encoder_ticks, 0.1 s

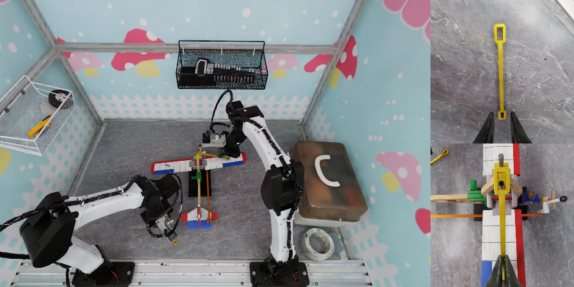R joints 18 119 119 -82 -26 -73, 382 -100 186, -2 45 -89, 100 6 1, 4. L joints -45 89 53 -55 3 95, 167 123 45, -6 -4 -100, -63 77 1, 19. Camera -117 -75 883, 63 -1 -78, 0 -100 1
2257,3402,3403,1119,1751,1214,4,1532,3058,2653,1424,2087,3134,19

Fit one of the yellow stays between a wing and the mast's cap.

2262,3404,3388,1129,1773,1217,0,1532,3058,2653,1424,2088,3134,19
